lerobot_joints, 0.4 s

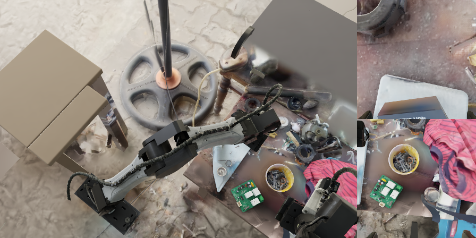R joints -1 72 80 -71 -3 -6, 283 -222 258, 44 5 -90, 11 -99 0, 76. L joints -29 135 103 -40 -10 -27, 467 -2 16, 35 0 -94, -1 -100 0, 83. Camera 60 -12 1067, 28 21 -94, 60 -80 0
{"right_j1.pos": -0.6, "right_j2.pos": 72.3, "right_j3.pos": 79.8, "right_j4.pos": -71.0, "right_j5.pos": -3.1, "right_j6.pos": -6.1, "right_grip.pos": 81, "left_j1.pos": -29.5, "left_j2.pos": 134.6, "left_j3.pos": 103.1, "left_j4.pos": -40.5, "left_j5.pos": -9.9, "left_j6.pos": -27.1, "left_grip.pos": 90}

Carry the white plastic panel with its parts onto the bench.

{"right_j1.pos": -0.6, "right_j2.pos": 72.3, "right_j3.pos": 79.8, "right_j4.pos": -71.0, "right_j5.pos": -3.1, "right_j6.pos": -6.1, "right_grip.pos": 82, "left_j1.pos": -29.5, "left_j2.pos": 134.6, "left_j3.pos": 103.0, "left_j4.pos": -40.6, "left_j5.pos": -9.9, "left_j6.pos": -27.1, "left_grip.pos": 100}
